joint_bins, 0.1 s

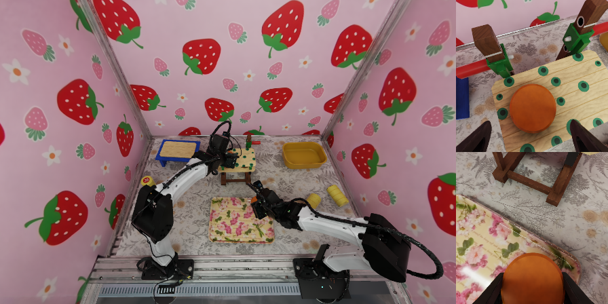R joints 51 78 38 -13 16 18, 248 -73 90, 60 29 -75, 45 -89 2, 59. L joints -31 102 85 -29 -8 -7, 435 75 198, 67 -23 -71, -34 -94 -1, 87. Camera -116 63 893, 64 0 -77, -1 -100 0

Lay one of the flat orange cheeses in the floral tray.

133 125 117 136 130 131 132 128 128 128 128 128 128 231
